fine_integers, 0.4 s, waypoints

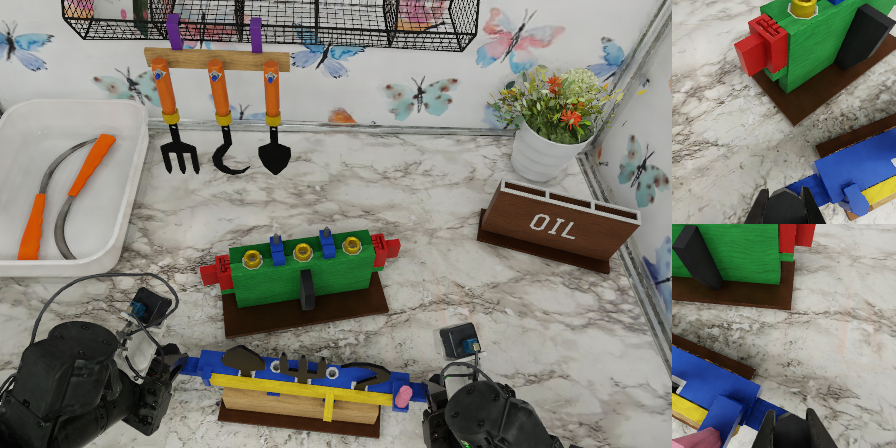R 203 -170 94, 73 21 -65, 28 -96 -1, 22. L 241 155 91, 66 -37 -65, -49 -87 0, 22. Camera 1 -4 698, 59 -7 -80, -3 -100 6
20326,-16952,9377,-27236,-3769,-12450,2164,24117,15503,9063,25911,-6739,11837,2183

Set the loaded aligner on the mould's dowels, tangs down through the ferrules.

21690,-16965,9381,-27263,-3949,-12437,0,24916,15495,9056,26109,-6560,11897,0
